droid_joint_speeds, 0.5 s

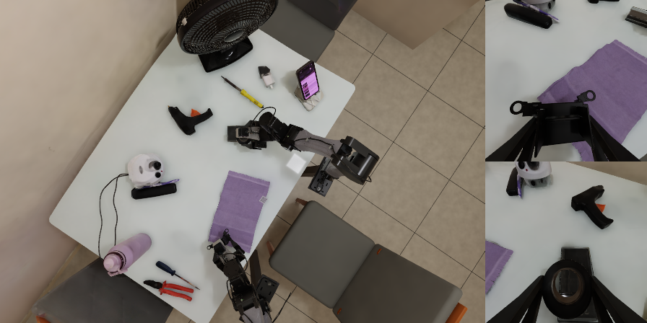R joints -4 88 37 7 -24 -24, 379 -265 71, 67 36 -64, 48 -88 1, 65. L joints -37 61 23 -7 -6 -6, 247 157 76, 62 -32 -71, -47 -88 -1, 65. Camera 308 -123 1227, 3 -4 -100, -88 -47 0

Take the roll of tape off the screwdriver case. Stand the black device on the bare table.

[0.21, -0.32, -0.26, -0.02, 0.15, 0.15, 0.34, 0.83, -0.24, -0.07, -0.23, 0.56, 0.60, 0.34]
